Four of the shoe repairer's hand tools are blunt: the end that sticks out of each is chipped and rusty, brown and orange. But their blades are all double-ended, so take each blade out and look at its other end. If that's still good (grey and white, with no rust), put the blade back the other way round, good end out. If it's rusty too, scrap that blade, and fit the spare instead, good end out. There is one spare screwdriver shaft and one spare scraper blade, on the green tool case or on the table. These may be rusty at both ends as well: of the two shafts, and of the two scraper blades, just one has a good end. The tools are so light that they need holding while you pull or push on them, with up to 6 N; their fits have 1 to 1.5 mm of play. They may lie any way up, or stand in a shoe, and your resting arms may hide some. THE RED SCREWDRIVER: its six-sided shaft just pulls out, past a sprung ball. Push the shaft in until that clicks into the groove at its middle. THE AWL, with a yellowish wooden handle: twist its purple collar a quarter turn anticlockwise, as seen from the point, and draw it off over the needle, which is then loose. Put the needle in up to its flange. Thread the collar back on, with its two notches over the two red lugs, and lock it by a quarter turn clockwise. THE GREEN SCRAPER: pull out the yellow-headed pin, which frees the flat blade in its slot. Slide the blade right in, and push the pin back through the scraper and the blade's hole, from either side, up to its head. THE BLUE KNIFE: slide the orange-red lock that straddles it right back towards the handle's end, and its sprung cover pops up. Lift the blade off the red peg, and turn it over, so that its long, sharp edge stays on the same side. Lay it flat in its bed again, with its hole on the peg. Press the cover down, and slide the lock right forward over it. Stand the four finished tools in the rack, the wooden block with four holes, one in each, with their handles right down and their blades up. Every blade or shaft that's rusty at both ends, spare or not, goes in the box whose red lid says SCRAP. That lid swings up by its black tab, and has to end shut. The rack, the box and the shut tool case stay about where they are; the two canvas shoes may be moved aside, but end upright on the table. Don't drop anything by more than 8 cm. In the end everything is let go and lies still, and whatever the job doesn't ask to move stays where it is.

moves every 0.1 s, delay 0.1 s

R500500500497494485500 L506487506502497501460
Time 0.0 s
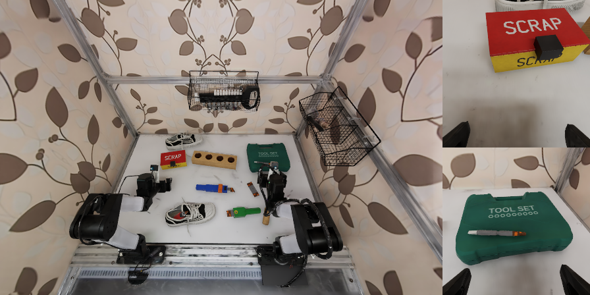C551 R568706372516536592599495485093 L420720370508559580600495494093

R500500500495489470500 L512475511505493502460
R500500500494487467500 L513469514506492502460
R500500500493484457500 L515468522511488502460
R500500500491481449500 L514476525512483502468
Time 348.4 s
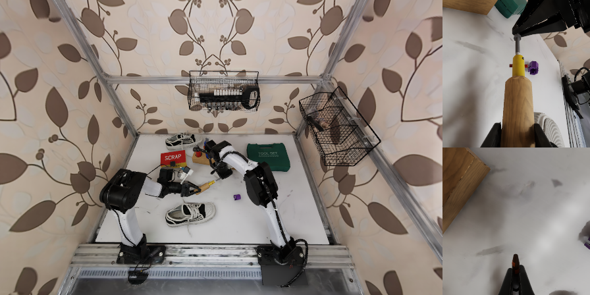C551 R505716370508600506551501414006 L473718352595530506527428436030

R511497506
R509497505
R506497503
R504497502
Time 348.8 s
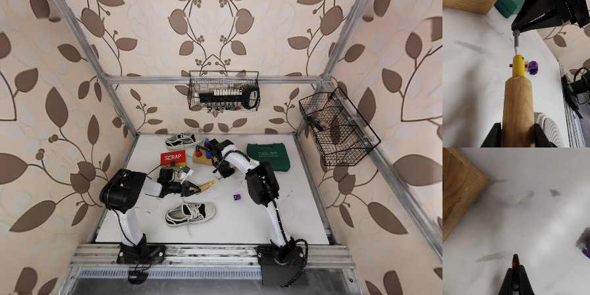C551 R508716371508600506551501414006 L473718352595530506526428435030

R503497501
R503497502
R503496502
R503497502
R502498501
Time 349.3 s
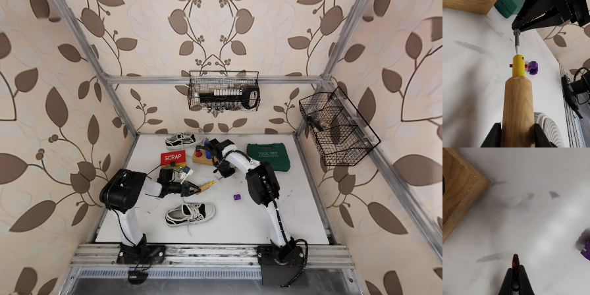C551 R508716371508600506551501414006 L473718352595530506526428435030

R501499501
hold
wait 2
R514486489499494501495
R529471477498488502495
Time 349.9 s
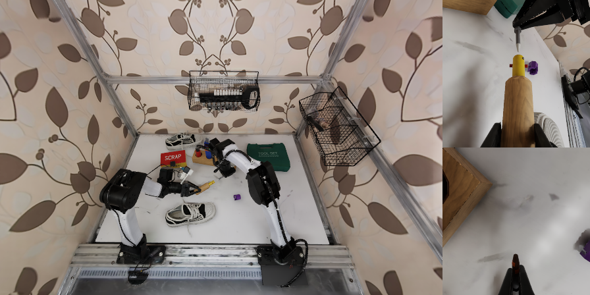C551 R509715371508599506552501415006 L473718352595530506526428435030

R538472470498484503495
R536478472498482505495
R531494472497480505495
R516506482496484504495
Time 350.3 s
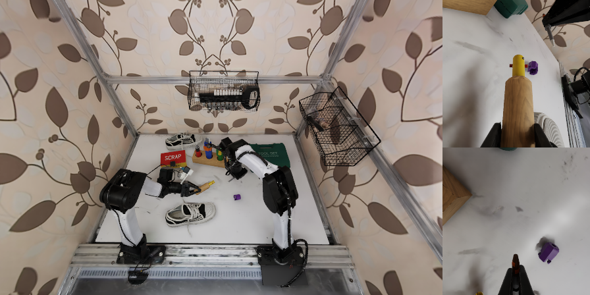C551 R523706363506600507562501422006 L473718352595530506526428435030

R513517484496485504495
R512523486498485505495
R518528480498484505495
R512519488499488505495
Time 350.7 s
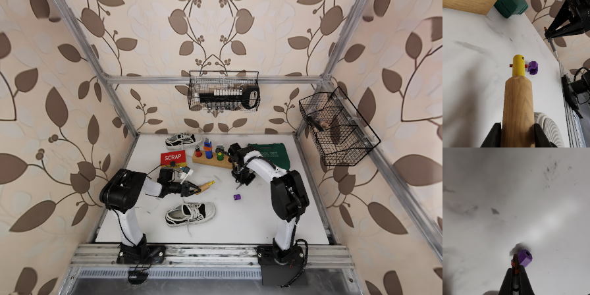C551 R530710356505600503571498430006 L473718352595530506526428435030

R507521494501489506495
R505527496501489507495
R510537489500488506495
R507528493500491505495
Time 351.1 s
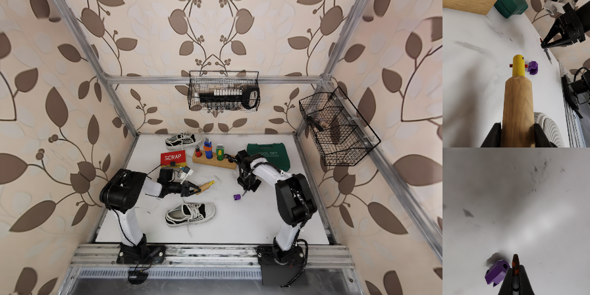C551 R537719350503600500579498439006 L473718352595530506526428435030

R498515502502471505495
R491503509503451505495
R491500508502435504495
R492500504501427503495
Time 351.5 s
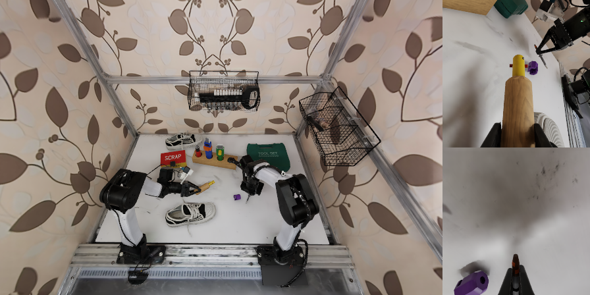C551 R540724348502600500590498456006 L473718352595530506526428435030

R492500502501423502495
R492501502500421502495
R492501502500420502495
R493501501500419502495
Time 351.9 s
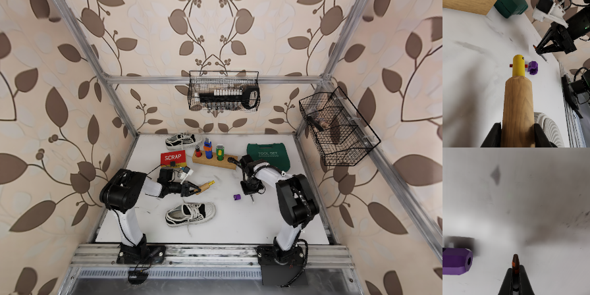C551 R540724349502600501594498534006 L473718352595530506526428435030

R493501501500419501495
R493501501500418501495
R493513501500441502495
R493525501500463503495
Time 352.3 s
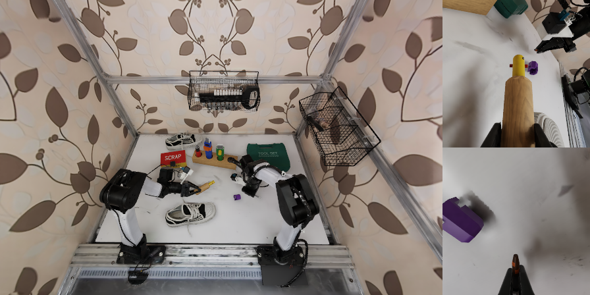C551 R540724349502600502553498585006 L473718352595530506526428435030

R493525500499481503495
R493520499498490503495
R493513501498495503495
R493510499498497503495
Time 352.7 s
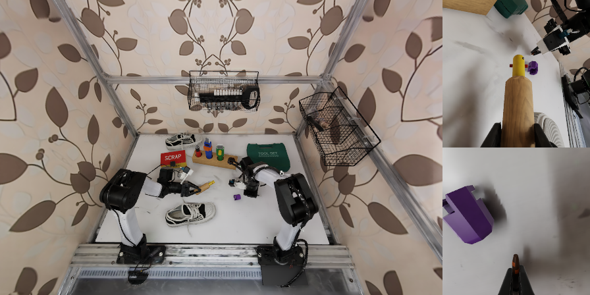C551 R540727350501600504525496597006 L473718352595530506526428435030

R494510497497498502495
R495510496496499502495
R495510495496499502495
R496507496497500502495
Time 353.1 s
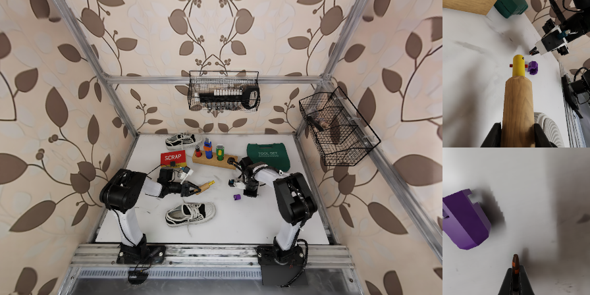C551 R539729350501600504523496597006 L473718352595530506526428435030

R496503497498500502518
R498500499499500501518
R499500500500500501514
hold
